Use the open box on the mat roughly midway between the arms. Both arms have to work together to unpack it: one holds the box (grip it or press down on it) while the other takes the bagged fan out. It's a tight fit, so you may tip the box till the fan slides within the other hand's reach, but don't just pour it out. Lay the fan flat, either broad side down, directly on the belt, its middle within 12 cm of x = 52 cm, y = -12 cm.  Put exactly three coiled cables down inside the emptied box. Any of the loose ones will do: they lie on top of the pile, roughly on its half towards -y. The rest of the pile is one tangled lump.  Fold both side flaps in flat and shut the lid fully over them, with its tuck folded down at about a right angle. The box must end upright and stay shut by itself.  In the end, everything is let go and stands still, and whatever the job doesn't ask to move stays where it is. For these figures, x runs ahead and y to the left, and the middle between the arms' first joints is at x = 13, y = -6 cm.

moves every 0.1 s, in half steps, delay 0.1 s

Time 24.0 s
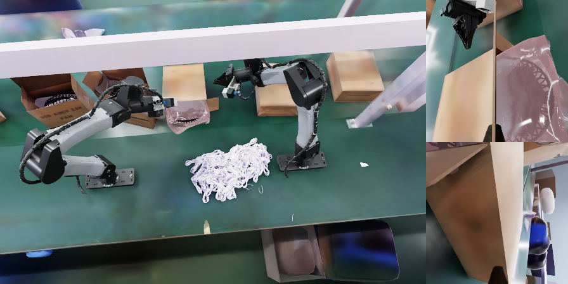C567 R495729419406533499468409524000 L456712383572555542508554416002

R533494532498518496500
R533500534499518494500
R533506534497518494500
R531506533497518494500
R531506533497518494500
R531506533497518494500
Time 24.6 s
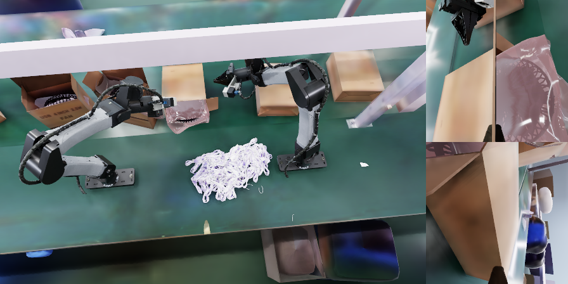C567 R496727419405532500469408525000 L456712383571555543508554416002

R527506529499516494500
R516506518499512494500
R507506509498506496500
R504508502
R502506500
